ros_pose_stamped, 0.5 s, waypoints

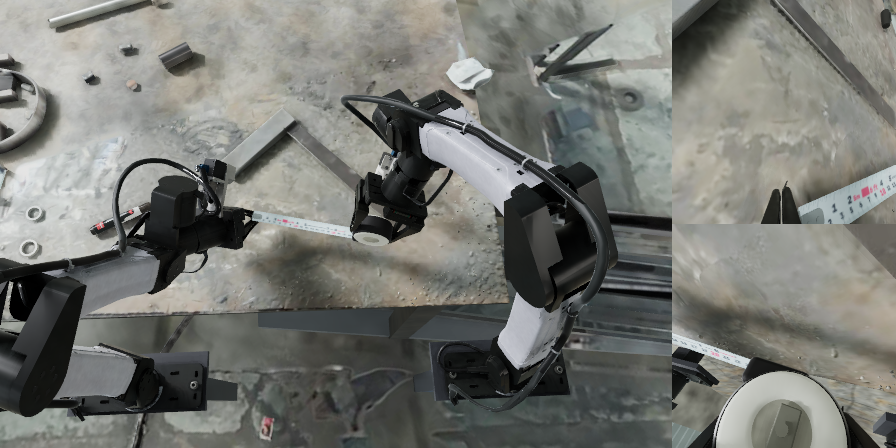R 232 -92 93, -38 38 -84, -21 -92 -32, 66. L 283 116 40, 44 -64 -63, -30 -76 57, 0. Camera -35 -13 881, 34 -2 -94, -4 -100 1
right_pose: {position: {x: 0.2322, y: -0.0915, z: 0.0928}, orientation: {x: -0.958, y: 0.070, z: 0.213, w: 0.181}}
right_gripper: {position: 0.0657}
left_pose: {position: {x: 0.2830, y: 0.1155, z: 0.0399}, orientation: {x: 0.899, y: -0.068, z: 0.271, w: 0.337}}
left_gripper: {position: 0.0000}

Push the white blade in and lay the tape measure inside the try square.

right_pose: {position: {x: 0.2317, y: -0.0900, z: 0.0937}, orientation: {x: -0.956, y: 0.070, z: 0.215, w: 0.186}}
right_gripper: {position: 0.0550}
left_pose: {position: {x: 0.2711, y: 0.0571, z: 0.0492}, orientation: {x: 0.895, y: -0.058, z: 0.273, w: 0.349}}
